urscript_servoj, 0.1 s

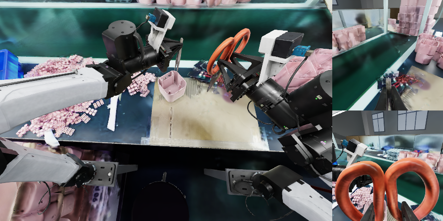R joints 27 50 30 19 -10 2, 293 -128 295, 80 60 -2, 60 -80 -5, 37. L joints -32 96 57 29 21 3, 399 -8 240, 59 -79 -16, -80 -60 1, 8. Camera 48 3 565, 36 5 -93, 5 -100 -3
servoj([0.4727, 0.8794, 0.5251, 0.3262, -0.1735, 0.0403]) # right
rq_move(156) # right
servoj([-0.5524, 1.6837, 1.0005, 0.5087, 0.3732, 0.0496]) # left
rq_move(234) # left

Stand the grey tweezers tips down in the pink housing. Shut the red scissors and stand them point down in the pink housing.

rq_move(255) # right
servoj([-0.5581, 1.8097, 0.8919, 0.7321, 0.3654, 0.0512]) # left
rq_move(255) # left
